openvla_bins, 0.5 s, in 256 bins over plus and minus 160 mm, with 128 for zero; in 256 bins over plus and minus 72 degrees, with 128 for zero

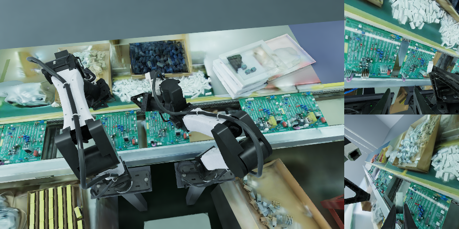R -141 -60 831, -88 -19 43, 45 -6 89, 9. L -224 -45 788, 33 23 91, 81 -57 -15, 30. Camera 1106, 1 -49 -87

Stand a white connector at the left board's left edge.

123 129 138 127 123 132 6 139 130 147 125 135 120 83
